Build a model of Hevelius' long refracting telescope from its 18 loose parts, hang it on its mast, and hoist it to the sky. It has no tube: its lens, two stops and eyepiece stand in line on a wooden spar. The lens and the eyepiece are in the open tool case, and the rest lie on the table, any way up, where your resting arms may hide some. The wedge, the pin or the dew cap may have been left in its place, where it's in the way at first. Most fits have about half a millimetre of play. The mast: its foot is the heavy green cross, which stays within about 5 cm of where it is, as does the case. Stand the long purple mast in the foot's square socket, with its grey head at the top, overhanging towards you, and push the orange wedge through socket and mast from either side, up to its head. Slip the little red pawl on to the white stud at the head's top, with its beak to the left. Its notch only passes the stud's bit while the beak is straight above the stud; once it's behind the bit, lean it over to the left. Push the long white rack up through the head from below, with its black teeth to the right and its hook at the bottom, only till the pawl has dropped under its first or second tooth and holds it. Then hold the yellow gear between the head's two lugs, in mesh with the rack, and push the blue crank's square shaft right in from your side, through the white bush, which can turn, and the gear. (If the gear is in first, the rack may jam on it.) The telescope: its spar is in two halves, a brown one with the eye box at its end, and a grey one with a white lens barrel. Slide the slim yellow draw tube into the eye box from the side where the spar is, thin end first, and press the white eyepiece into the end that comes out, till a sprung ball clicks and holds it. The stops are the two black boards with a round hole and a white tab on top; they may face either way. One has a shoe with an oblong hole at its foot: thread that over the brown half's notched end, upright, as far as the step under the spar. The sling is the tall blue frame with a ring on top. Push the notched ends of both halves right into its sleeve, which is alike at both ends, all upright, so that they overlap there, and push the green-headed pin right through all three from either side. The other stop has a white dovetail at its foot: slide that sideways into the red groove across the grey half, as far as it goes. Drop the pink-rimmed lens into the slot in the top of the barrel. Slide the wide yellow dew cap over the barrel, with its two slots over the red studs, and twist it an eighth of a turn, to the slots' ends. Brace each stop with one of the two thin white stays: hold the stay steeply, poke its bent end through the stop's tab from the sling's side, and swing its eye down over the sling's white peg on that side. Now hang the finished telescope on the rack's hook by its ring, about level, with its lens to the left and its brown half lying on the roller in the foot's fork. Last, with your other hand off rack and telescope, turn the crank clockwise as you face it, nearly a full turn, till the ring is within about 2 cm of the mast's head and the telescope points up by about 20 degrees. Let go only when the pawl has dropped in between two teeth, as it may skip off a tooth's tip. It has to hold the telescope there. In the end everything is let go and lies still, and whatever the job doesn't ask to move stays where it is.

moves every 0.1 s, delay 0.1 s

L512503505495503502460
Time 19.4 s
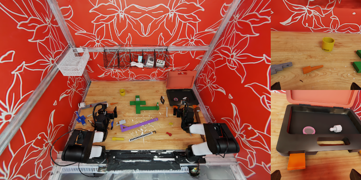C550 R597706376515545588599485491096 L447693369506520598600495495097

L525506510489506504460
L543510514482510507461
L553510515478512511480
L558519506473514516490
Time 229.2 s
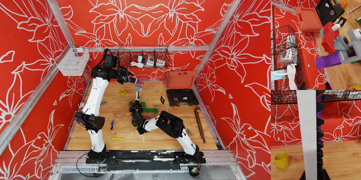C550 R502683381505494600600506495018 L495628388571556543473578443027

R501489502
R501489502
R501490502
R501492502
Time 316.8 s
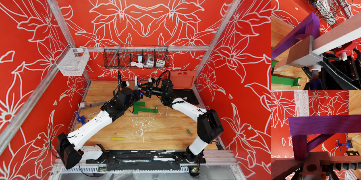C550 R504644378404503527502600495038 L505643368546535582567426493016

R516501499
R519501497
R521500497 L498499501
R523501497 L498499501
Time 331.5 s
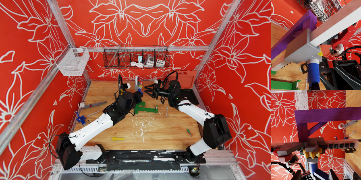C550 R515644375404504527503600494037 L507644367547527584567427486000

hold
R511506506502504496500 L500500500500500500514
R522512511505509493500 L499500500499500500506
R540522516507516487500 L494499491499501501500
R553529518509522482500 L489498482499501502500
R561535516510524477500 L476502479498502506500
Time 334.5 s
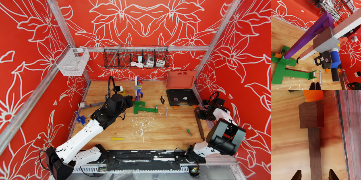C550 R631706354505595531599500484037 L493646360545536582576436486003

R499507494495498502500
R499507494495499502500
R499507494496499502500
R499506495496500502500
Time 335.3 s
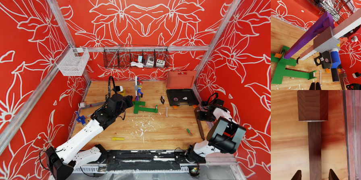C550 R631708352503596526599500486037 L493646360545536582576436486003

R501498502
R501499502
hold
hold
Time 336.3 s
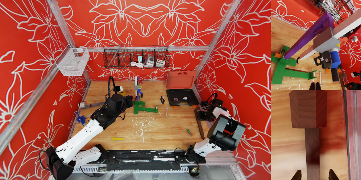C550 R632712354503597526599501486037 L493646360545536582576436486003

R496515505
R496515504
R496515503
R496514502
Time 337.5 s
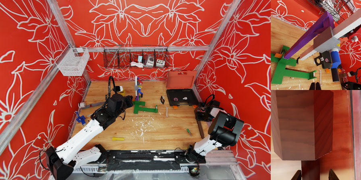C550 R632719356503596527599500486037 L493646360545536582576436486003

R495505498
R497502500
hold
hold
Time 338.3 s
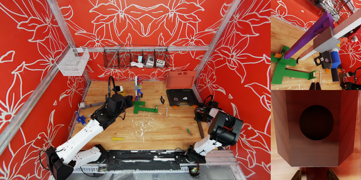C550 R631720356502597526599501487037 L493646360545536582576436486003

R501496500
R502496500
R502496501
R502496501
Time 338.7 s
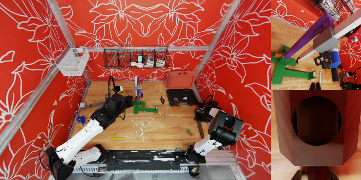C550 R630720356502597525599501487037 L493646360545536582576436486003

R502496501
R501498500
hold
hold
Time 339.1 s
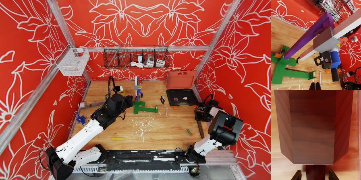C550 R631719356502597524599501487037 L493646360545536582576436486003

hold
R500499501501500500464
R500499501501500500464
R500500501501500501480
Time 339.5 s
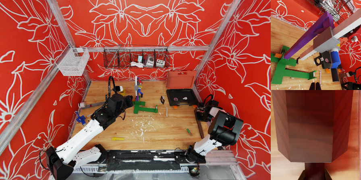C550 R631719356503597524599500488022 L493646360545536582576436486003

R500500501501500501479
R500499501501500501479
hold
hold
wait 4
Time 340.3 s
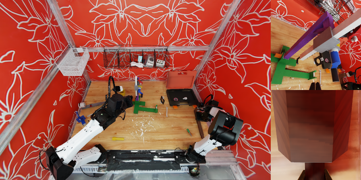C550 R631719356502597524599501488022 L493646360545536582576436486003

hold
R498487501500502500490
R497474502500503500490
R486471502498516500490
R473471503497527500490
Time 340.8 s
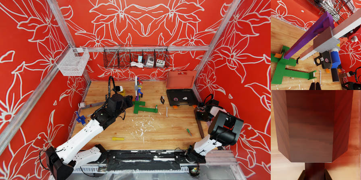C550 R629716356500597522599503486022 L493646360545536582576436486003

R462481501496538499490
R461491498496545499490
R465497497498551496490
R468500496499554494490
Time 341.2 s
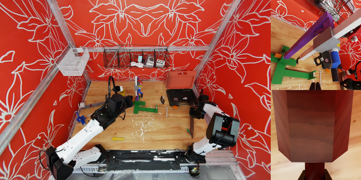C550 R613712359504598517590504457022 L493646360545536582576436486003

R472502495502552492490
R478504495504549491490
R489512494504541491490
R497519495504533491490
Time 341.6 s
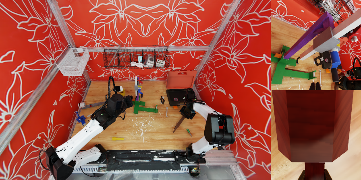C550 R600714359512598514567502426022 L493646360545536582576436486003

R506517496503524492490
R511510498503516492490
R512501501504510492490
R512501499503506492490
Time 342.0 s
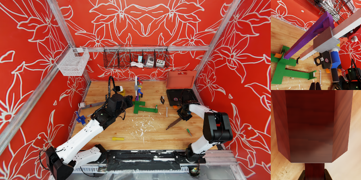C550 R598718358515598512554503416022 L493646360545536582576436486003

R512501498502505492490
R511501497501504492490
R510499498501503493490
R508498500501501495490
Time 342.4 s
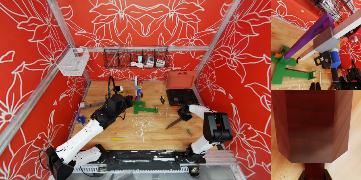C550 R600718358519597512551501414022 L493646360545536582576436486003

R505498500501500496490
R503498500
R501498500
R500498500
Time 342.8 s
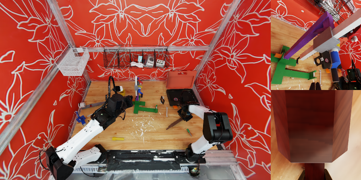C550 R601718358522597512550499413022 L493646360545536582576436486003

R499498500
R499498500
R499498501
hold
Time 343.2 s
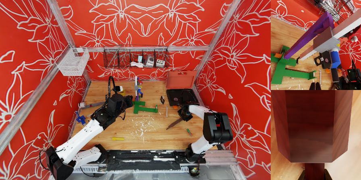C550 R601718358523597513550500414022 L493646360545536582576436486003

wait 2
R500502500
R501504500500501501490
R501506500
R501508500
R501509499
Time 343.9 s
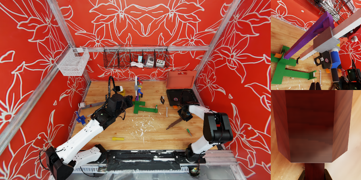C550 R601718358523596514550501414022 L493646360545536582576436486003

R501510499
R500509500
R500508500
R500508500
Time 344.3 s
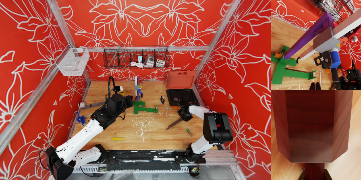C550 R601719358523596514550501414022 L493646360545536582576436486003

R501508500
R501508500
R500508500
R500508500
R500508500
R500507500
R500507500
R500507500
R500507500
R500507500
R500507500499500502514 L511502497501506506535
R500507500499500502514 L521504493501512512535
R496497499499499502512 L540512489501520519518
R492483496499497502500 L554516485502525524500
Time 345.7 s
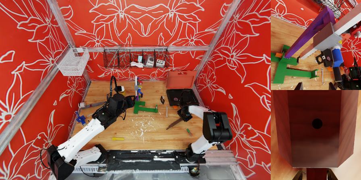C550 R602720359522596515550502413035 L498650360548540578580442481037

R491471501500492503500 L562522484504527524500
R491459506502487504500 L563528484504526524500
R490443518506477505500 L561531486505523521500
R489435525509468506500 L562529488506522519500
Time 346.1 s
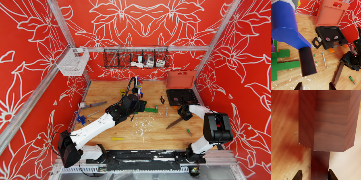C550 R600713362519596519558505418035 L519661356556554563583462458037

R489431526511462505500 L562527490507521515500
R489431521511459503500 L564524493508520513500
R487431514512457500500 L564523493508519511500
R486429511514457499500 L566523493508518509500
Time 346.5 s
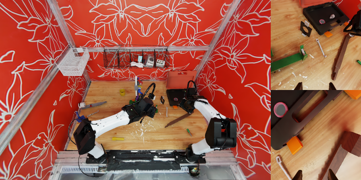C550 R598695372506593536582517445035 L537675353558563552577478441037

R486427507516457496500 L565524493508518508500
R486425504518457494500 L566526493508517508500
R486425500519458492500 L566528493507517508500
R486426496520460491500 L566529493507517508500
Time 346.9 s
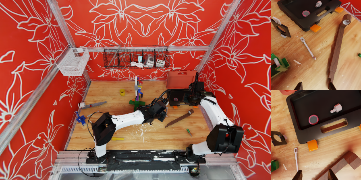C550 R597676378494585552597518482035 L557688352559568544568489427037

R486431493519464490500 L564530492506516507500
R485436490518467490500 L562533492505515507500
R485445488515472491500 L555533491504513507500
R487452486514476492500 L549534491503512508500
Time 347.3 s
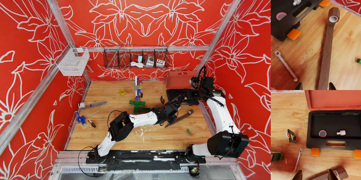C550 R595659379485576563599508514035 L578699352561569540557497418037

R489465486509483495500 L537531492502509507500
R490474486506489498500 L529528494501507506500
R491480488504493500500 L515519494501505505500
R492482489503495501500 L507511494500503504500
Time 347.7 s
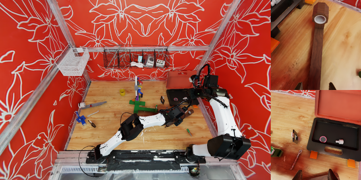C550 R595655378481574565597502526035 L588708352561570537552500414037

R492482489504496501500 L503505493500502504500
R493482489504496501500 L503502493500502503500
R494483491504497501500 L504502493500502502500
R496487494502498501500 L503506493500502503500
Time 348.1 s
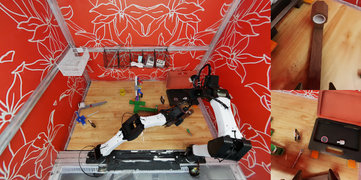C550 R593652376479572566596501529035 L588707352561570537551501414037

R498495498 L502506493499502502500
R499502500 L501505495
R501505500 L499503498
R501505501
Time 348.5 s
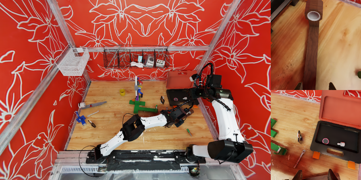C550 R592649375478571567595502530035 L589709350560572535550501413037

R501504502
R501504502
R501504502
R500503501
R500502501
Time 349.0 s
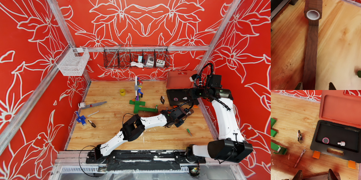C550 R593650375478572566596502530035 L589709350560572535549501413037

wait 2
L502504507501501500500
L504508513501502499500
L508512516501504498500
L508513519501504498500
L507506517501503497500
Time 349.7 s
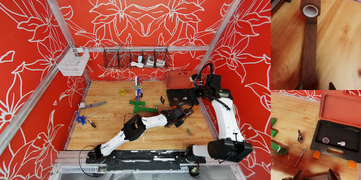C550 R593650375478572566596502530035 L590714352560573533546501411037

L509501513501502497500
L512497509501502496500
L513497507502501496500
L508500506
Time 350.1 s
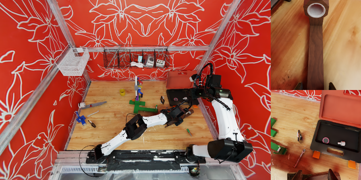C550 R593650375478572566596502530035 L593715355562571532545501411037

L506504506
L507503506
L508502506
L505501505
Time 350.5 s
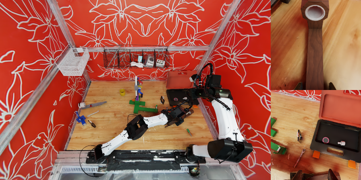C550 R593650375478572566596502529035 L595717356563571532545501411037

L502501504
L500500503
L500499503
L500499503
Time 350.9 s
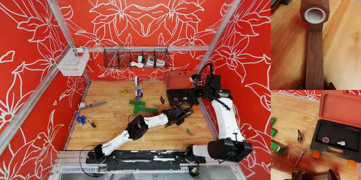C550 R593650375478572566596502529035 L596718357563570532545501411037

L499500502
L499500502
L499500502
L499500502
